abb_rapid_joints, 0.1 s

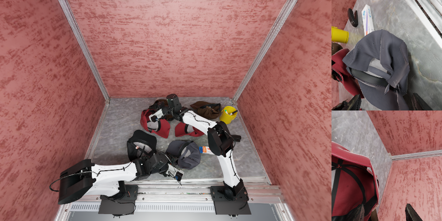R joints 36 128 106 -3 -31 -88, 447 146 200, 30 87 -38, 37 26 89, 46. L joints -66 69 25 8 -2 61, 137 -5 110, 35 -73 -59, -64 27 -71, 60. Camera -117 60 890, 63 -1 -77, 1 -100 1
T_ROB_R: MoveAbsJ [36.4,128.3,105.6,-2.8,-31.3,-87.7], vmax, fine, tool0;
T_ROB_R: g_MoveTo 46.2;
T_ROB_L: MoveAbsJ [-65.8,68.7,25.3,7.6,-1.9,60.9], vmax, fine, tool0;
T_ROB_L: g_MoveTo 60.1;

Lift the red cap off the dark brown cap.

T_ROB_R: MoveAbsJ [36.5,129.5,105.3,-3.2,-31.3,-87.7], vmax, fine, tool0;
T_ROB_R: g_MoveTo 46.1;
T_ROB_L: MoveAbsJ [-65.9,64.6,24.1,1.6,-2.2,60.3], vmax, fine, tool0;
T_ROB_L: g_MoveTo 60.2;
